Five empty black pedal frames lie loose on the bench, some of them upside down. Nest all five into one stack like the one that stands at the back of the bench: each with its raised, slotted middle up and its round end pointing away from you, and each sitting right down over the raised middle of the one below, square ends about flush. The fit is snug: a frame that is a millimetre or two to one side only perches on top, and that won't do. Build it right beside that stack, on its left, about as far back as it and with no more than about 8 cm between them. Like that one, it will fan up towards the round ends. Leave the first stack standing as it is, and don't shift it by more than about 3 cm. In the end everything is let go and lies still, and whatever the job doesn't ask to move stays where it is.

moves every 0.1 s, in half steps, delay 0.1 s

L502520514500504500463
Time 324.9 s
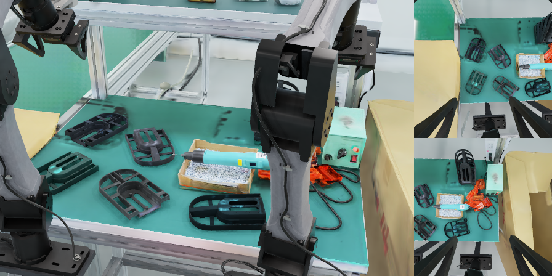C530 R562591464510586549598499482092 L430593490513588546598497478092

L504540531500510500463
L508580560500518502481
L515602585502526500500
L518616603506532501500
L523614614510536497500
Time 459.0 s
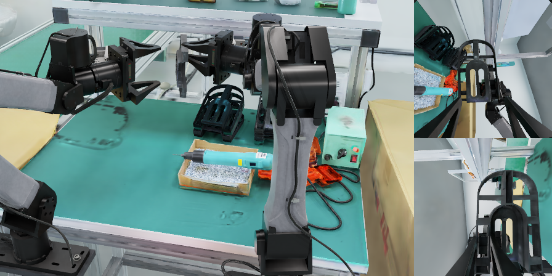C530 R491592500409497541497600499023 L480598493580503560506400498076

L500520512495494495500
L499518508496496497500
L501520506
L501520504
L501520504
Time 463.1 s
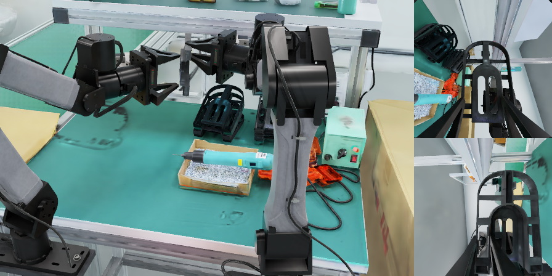C530 R491592501410497543496600499023 L489603499577506563507400502075

R509500505 L498500498500502498507
R509500505
R509500505
R509500505
R507500505
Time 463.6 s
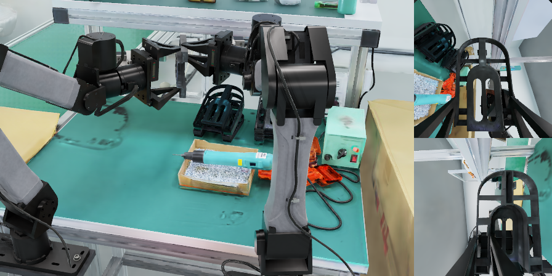C530 R490592500409497541496600499023 L489602499578506563507400501091

R507500505 L489500494
R507500505 L477500491
R505498505 L466502485
R504496503 L454506482
R502496502 L456522482494496503500
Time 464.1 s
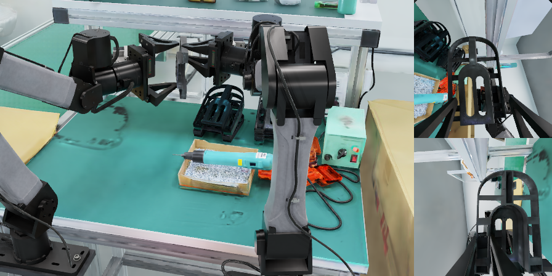C530 R491593500409498541496600497023 L487599497580502560505400497091

R501496504 L462526485492496503500
R502496502 L473538490487496506500
R502496502 L478548495483496508500
R502496502 L484552498483496508500
R502496502 L484554500483494508500
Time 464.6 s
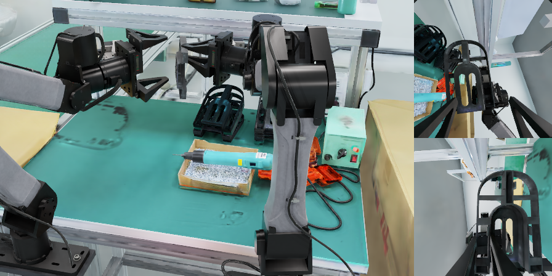C530 R490593500408498540496600497023 L483595495580498559502400493092

R502496502 L486552500483494508500
R502496502 L486550502483492508500
R502496502 L486548502483492506500
R502496502 L486548502483492506500
R502496502 L487542504485492506500
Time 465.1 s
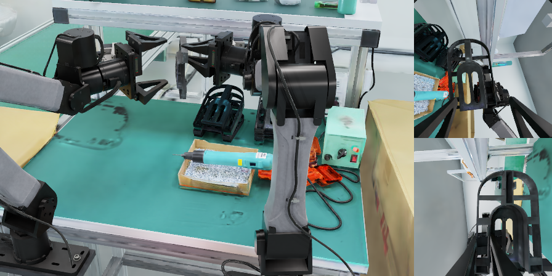C530 R491593500409498541496600497023 L482598494581500559504400496092

L491530505489494505500
L493514505494496503500
L495506505
L495500505
L498498502
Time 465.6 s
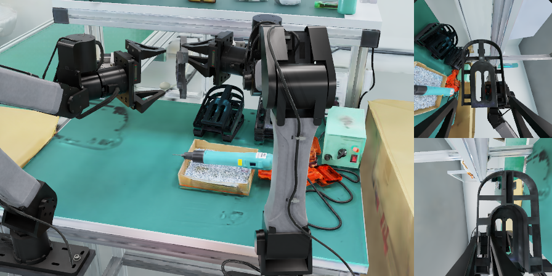C530 R491593500409498541496600498023 L481602494579506560506400502092

L500496502
L500496500
L500496500
L502496500
L502496500
L502496500
L502496500
L500496500
L502496500
L502496500
L500496500
L500496500
L502496500
L515498506500500498484
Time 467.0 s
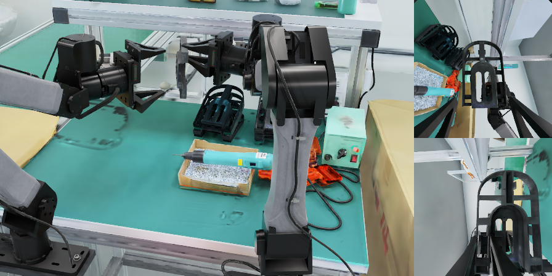C530 R491593500409498541496600498023 L481602494579506561506400502092

L531500512500498498484
L538500521500498498491
L541498522
L529484522503496496500
L524474519505496495500
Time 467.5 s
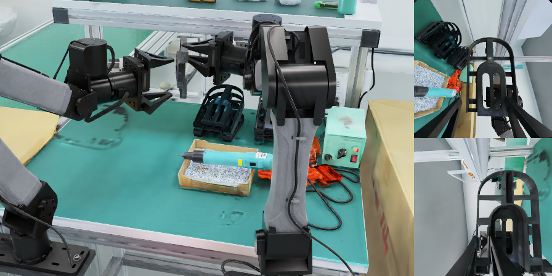C530 R491593500409497541496600498023 L486606496579509561508400504076

L518472517505496493500
L517474512505498493500
R496502497 L513476510503500494500
R494502497 L513476508503500494500
R496502497 L511478506503502494500
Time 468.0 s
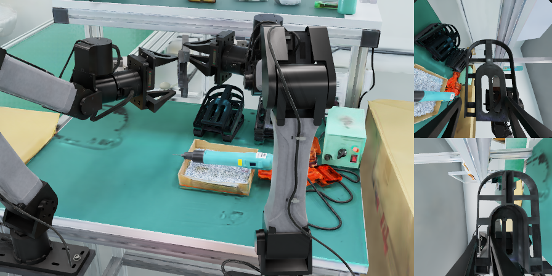C530 R491593501409497542496600499023 L487605498577508563508400503076

L511482506
L507486505
L506490503
L504494501
hold
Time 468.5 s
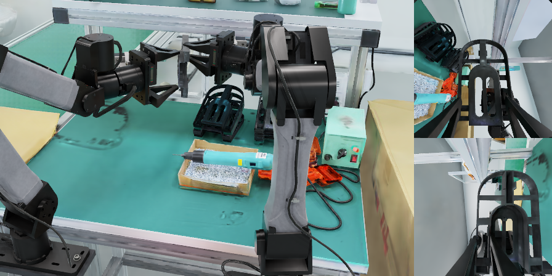C530 R491593501409497542496600499023 L488603499578505562505400502076

L500502498500500500469
L500502498500500500469
L500502498500500500484
L500502498500500500488
L500502498500500500488
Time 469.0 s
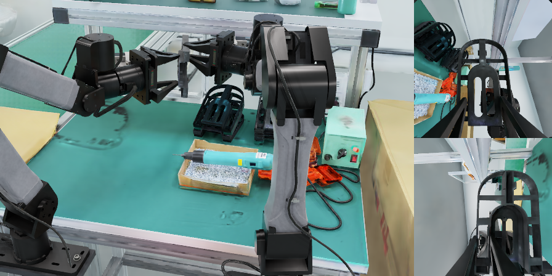C530 R491593501409497542496600499023 L489603499578505562505400502058

L500502500500500500488
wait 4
L500502500500500500515
L500502498500500500515
L500502498500500502512
L498508500
L496508501
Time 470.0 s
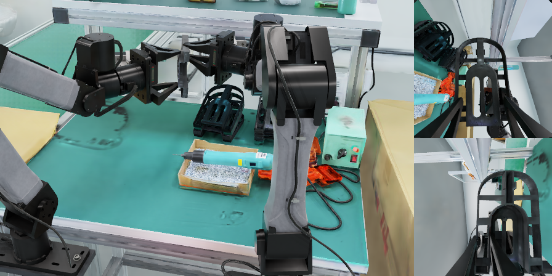C530 R491593501409497542496600499023 L489602498578504562505400501072

L496508501
L502508502
L506508501
L508508501
L508508501
L504506503
L501504504
L502502502498500502474
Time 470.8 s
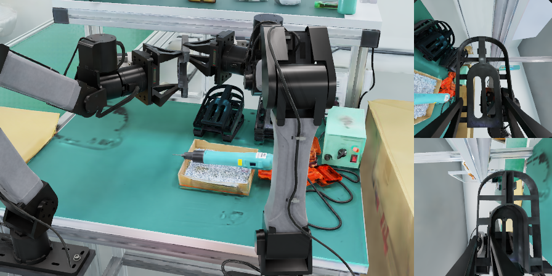C530 R491593501409497542496600499023 L490603498578505562505400501072

L502502502498500502474
L502500502498500502486
L502502502498500502488
L502502502498500502488
L502502502500500500488
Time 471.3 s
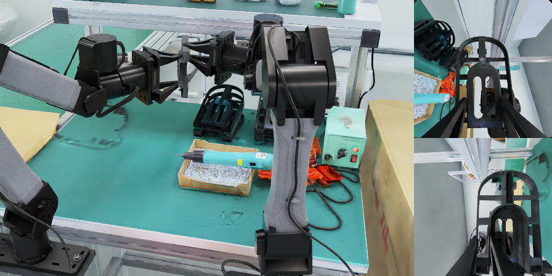C530 R491593501409497542496600499023 L490603498578505562505400502058

hold
hold
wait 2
R498500500500500498533
R498500500500500498533
R498500498500498500522
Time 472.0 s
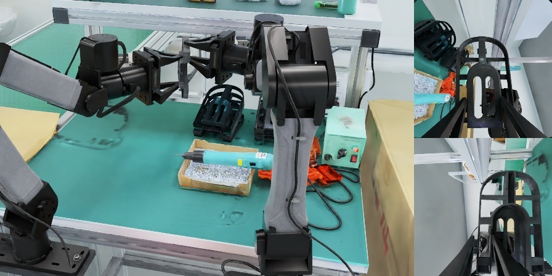C530 R492592501410497543497600499043 L490604499578507562506400503058

L499484496
L499482496504500497490
L499482496
R508502499 L499482496
R516502500 L499482496
R542504500 L484494498511500510490
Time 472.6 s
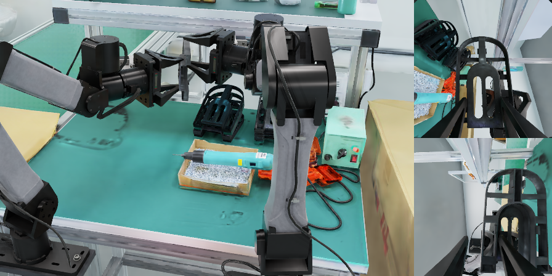C530 R492592500409497542497600500054 L490605499578507562506400504058

R565504499 L472510500515498522490
R566508501501524490500 L475544507527496552490
R550510501505542478500 L482580514534494579490
R530532486504554458500 L494608531539492600490
R527560481500564441500 L499616550544490611490
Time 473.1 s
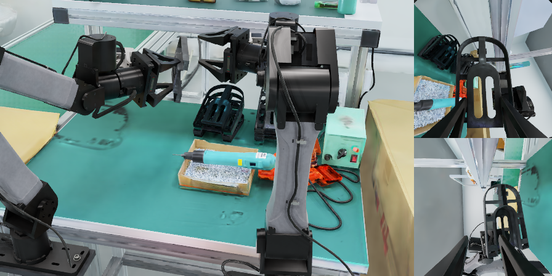C530 R500591500413500549502600504054 L487607499574513566527404489058

R541604481492562422500 L511616580547490615490
R563642482482560409500 L513616603549490617490
R592662476473550398500 L515612629551488616490
R606664462468540389500 L517604642553488614490
R614648445465524386500 L522590626544492591490
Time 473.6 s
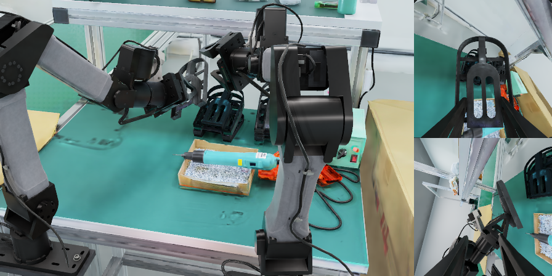C530 R507603496443536574551586498054 L493631519550540577584455469058

R620622433465510384500 L525572602536494565490
R623590424462496388500 L517542567525496538490
R628574414460486390500 L514524544517496520490
R628562400453478397500 L507512525511498510490
R628558390446474404500 L504508517507498505490
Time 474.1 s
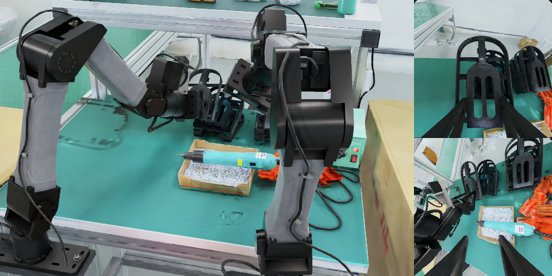C530 R523617487474571565590543489054 L497640531538541583592483466058

R602548399448476422500 L503512510
R581540410453480441500 L501516508
R555536433465488461500 L501518508
R541530451473496476500 L501520506
R531524466480500485500 L501518506
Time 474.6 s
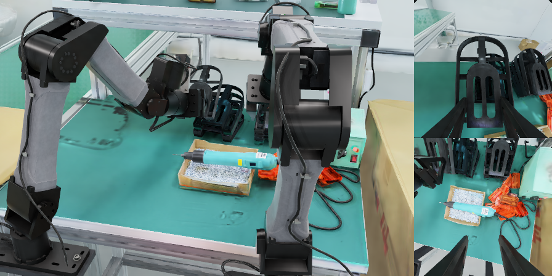C530 R535621476495587548600506499054 L497640532537539584593485466058

R526520475483504490500 L501510504
R525516479487506492500
R523516481487506492500
R518512484489506494500
R511510489493504495500
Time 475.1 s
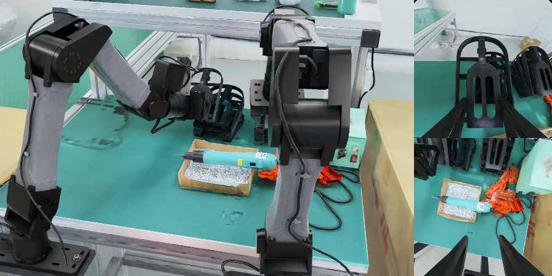C530 R538622473499590543600501499054 L497641533537540584593485466058

R507504493
R503502496
hold
hold
hold
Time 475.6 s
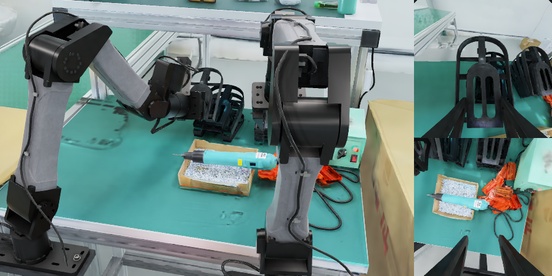C530 R539623472502591541600499498054 L497641533537539584593485466058

hold
L511504508
L522506515498502500490
L533508525498502498490
L537510525496504497490
L532520516
L527530508494502499490
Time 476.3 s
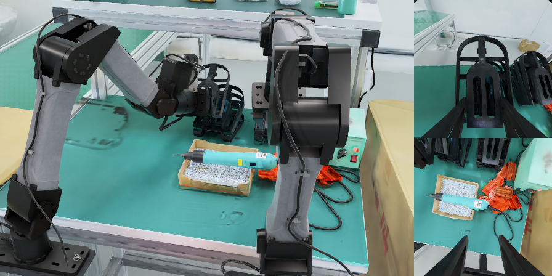C530 R539623472502591541600499498054 L502641538538537585593485465058

L520536499492502501490
L514536498494500501490
L508526499
L504516503
L502506502
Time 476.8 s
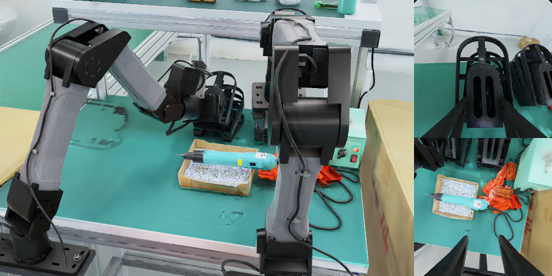C530 R539624472502591541600499498054 L506647538538540583592486464058

L501500504
hold
hold
hold
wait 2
L504502497
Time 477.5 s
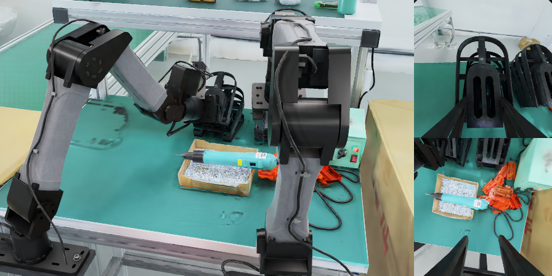C530 R539624472502591541600499498054 L506647539538539584592485465058

L509502493498496498490
L513504490
L514504488
L511504489
L507506493
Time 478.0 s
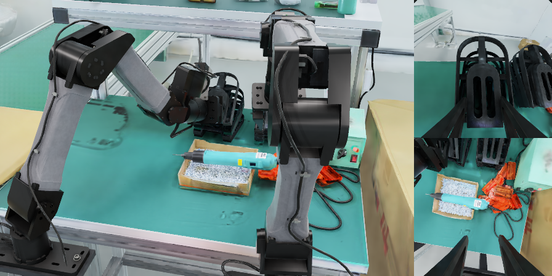C530 R539624472502591541600499498054 L508647537538539584593484466058

L506508497
L506512497
L506514497
L506520497
L507522495
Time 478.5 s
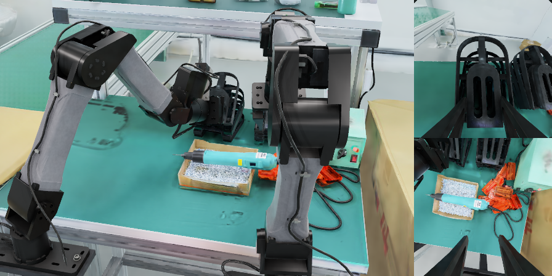C530 R539623472502591541600499498054 L508647538536538585593484468058

L507524495496504503490
L507524493497504510490
L507526491496504514490
L508526489496504518490
L510524489497504522490
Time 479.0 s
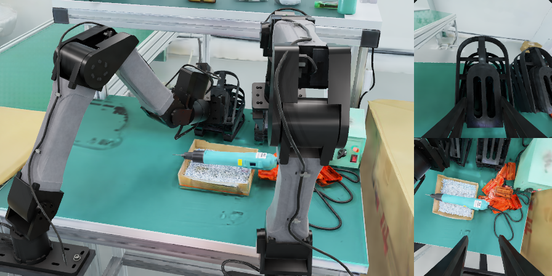C530 R539623472502591541600499498054 L509647539534536587594485469058

L510524489497504526490
L510522489496504528490
L506522489495506524490
L504520488493506519490
L499520490494504515490
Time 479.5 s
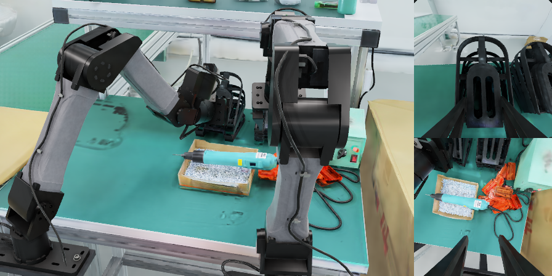C530 R539623472502591541600499498054 L510647539531538587595493469058

L499520490494504513490
L499518490494504511490
L499518490494504511490
L499516492495504509490
L499512494495502505490
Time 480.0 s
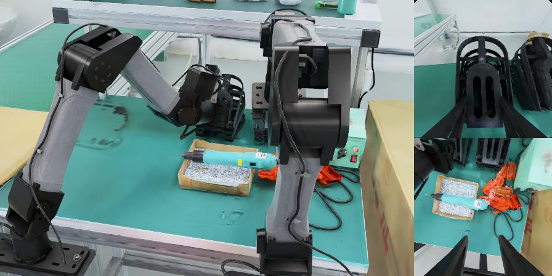C530 R539623472502591541600499498054 L511648538530540586595497468058

L499510494
L497510496
L497508496
L497508496
L497508496
L499508496
L499508496
L499508496
L499508496
L499508496
L499506496
L499506496
L499506496
L496506497
L496506497
L496506497
L496506497
L496506497498500502527
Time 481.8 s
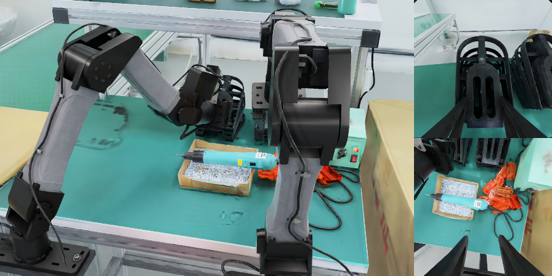C530 R539623472502591541600499498054 L511649538530541586595498468058

L496506497498500502527
L498500500502500500518
L494500503
L494500503
L496500503
L494492499
L493484495
L487464480
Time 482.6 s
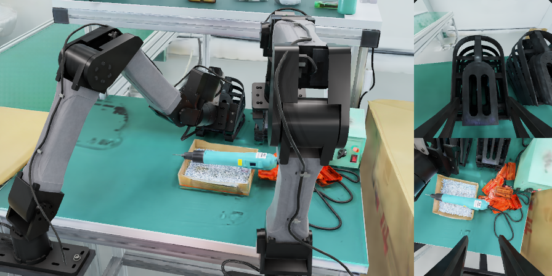C530 R539623472502591541600499498054 L512650536531543585594498466084

L482444467
L467420445499506504500
L456390436501514504500
L442388466496538512500
L433406503489560523500
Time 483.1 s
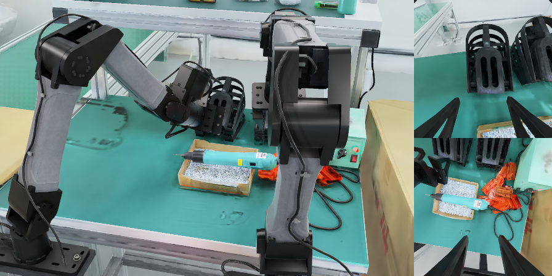C530 R539623472502591541600499498054 L502643524532552579592503461084

L422454526483574524500
L420488524481584522500
L445500507487594504500
L462500501498598488500
L484494502505582480500
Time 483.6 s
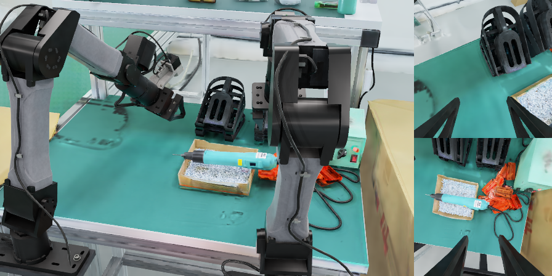C530 R539623472502591541600499498054 L479644530547568557575503434084

L498492500511568479500
L520474499515550482500
L536458505518536484500
L532454514520524487500
L528458520517518490500
